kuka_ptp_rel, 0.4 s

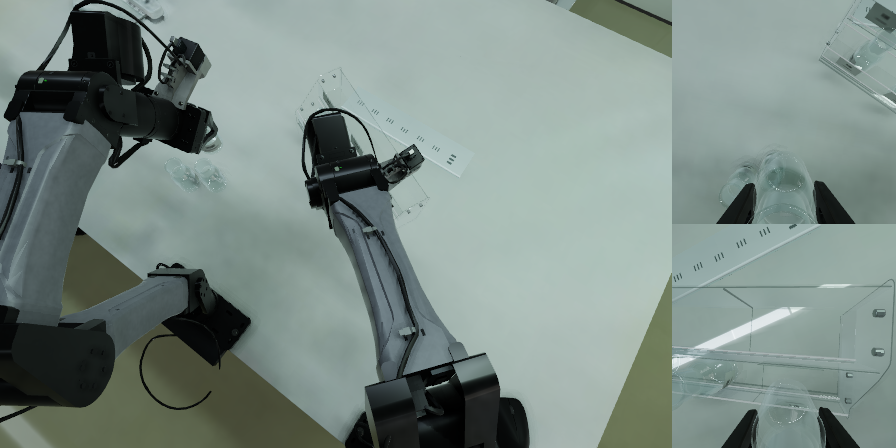R joints 50 116 98 -55 25 70, 340 75 121, 48 -6 -87, -37 -92 -14, 44. L joints 34 66 64 -58 11 20, 246 366 202, 49 13 -86, 21 -98 -3, 43. Camera 104 -17 698, 25 18 -95, 58 -81 0

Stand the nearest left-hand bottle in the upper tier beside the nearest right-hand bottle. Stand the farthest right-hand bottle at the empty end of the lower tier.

R: PTP_REL {A1 0.78, A2 0.52, A3 -0.57, A4 0.45, A5 -0.02, A6 -0.13}
R: GRIP(29.9)
L: PTP_REL {A1 -16.86, A2 15.22, A3 10.13, A4 6.90, A5 3.39, A6 4.17}
L: GRIP(30.1)
